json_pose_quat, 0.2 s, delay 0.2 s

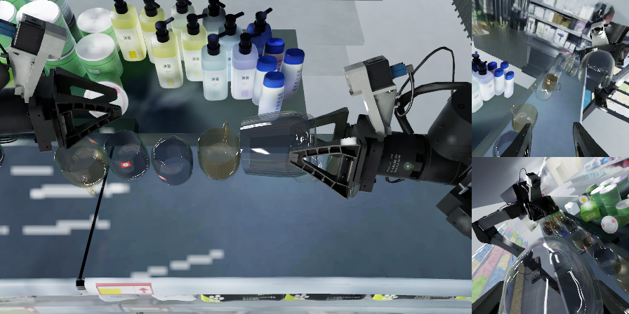R 235 -92 320, 18 98 -6, 81 -19 -56, 86. L 294 156 324, 27 -94 -21, -90 -33 30, 43. Camera -6 -1 709, 49 -2 -87, -1 -100 2
{"right": {"position": [0.235, -0.092, 0.320], "rotation": [0.574, -0.673, -0.279, -0.374], "gripper": 0.086}, "left": {"position": [0.294, 0.156, 0.324], "rotation": [0.451, 0.688, -0.365, 0.436], "gripper": 0.043}}

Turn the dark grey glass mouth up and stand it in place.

{"right": {"position": [0.224, -0.102, 0.349], "rotation": [0.679, -0.600, -0.185, -0.380], "gripper": 0.068}, "left": {"position": [0.258, 0.102, 0.328], "rotation": [0.609, 0.647, -0.236, 0.392]}}
